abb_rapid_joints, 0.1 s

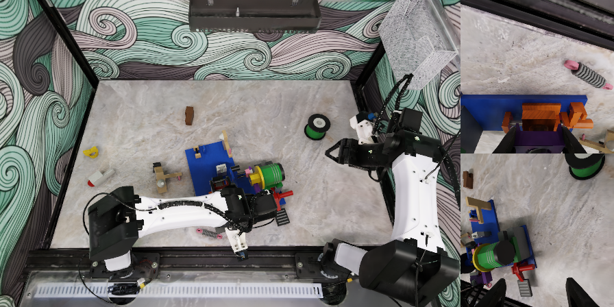R joints -19 73 69 -69 -32 -9, 269 -307 221, 42 41 -81, 0 -89 -45, 58. L joints -73 105 76 -61 -14 89, 127 -5 85, 24 6 -97, -27 96 0, 44. Camera -90 0 890, 48 -1 -88, 0 -100 1
T_ROB_R: MoveAbsJ [-19.4,73.1,69.1,-68.9,-31.5,-8.6], vmax, fine, tool0;
T_ROB_R: g_MoveTo 58.2;
T_ROB_L: MoveAbsJ [-73.5,104.8,76.2,-61.5,-13.6,89.4], vmax, fine, tool0;
T_ROB_L: g_MoveTo 43.6;

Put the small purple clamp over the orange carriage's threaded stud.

T_ROB_R: g_MoveTo 57.8;
T_ROB_L: MoveAbsJ [-73.5,104.9,76.2,-61.5,-13.6,89.4], vmax, fine, tool0;
T_ROB_L: g_MoveTo 0.0;
